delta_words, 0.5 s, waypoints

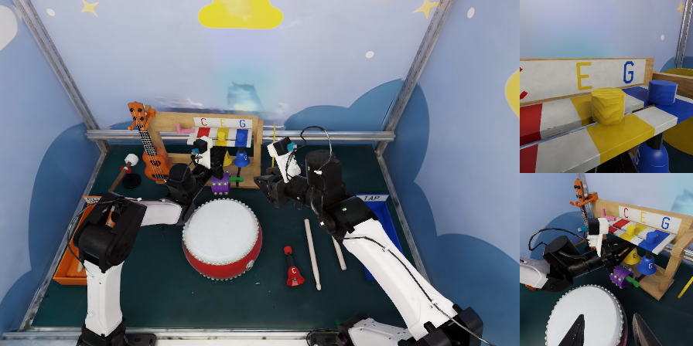R 17 561 453, -71 35 61, 69 17 71, 44. L -111 660 649, 51 -18 84, 85 0 -52, 16. Camera 893, 1 77 64, 100 -1 0

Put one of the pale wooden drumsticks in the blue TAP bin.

R right 34 down 44 away 3 tipnear 9 cw 5 tipright 7 L right 1 up 1 tipaway 0 open 33
